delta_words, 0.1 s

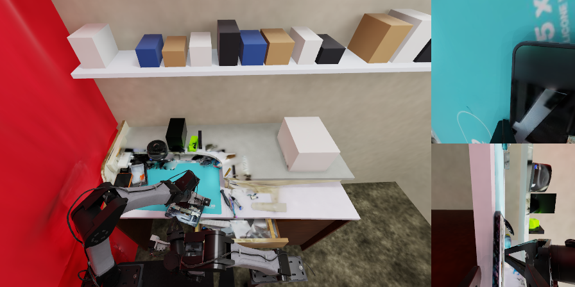R -175 833 284, -21 4 98, 0 -100 4, 45. L -117 831 406, 17 90 40, -28 44 -86, 0. Camera 844, 0 74 67, 100 0 0

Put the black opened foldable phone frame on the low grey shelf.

R down 2 tipaway 0 L left 24 up 4 near 12 tipnear 2 ccw 3 tipleft 2
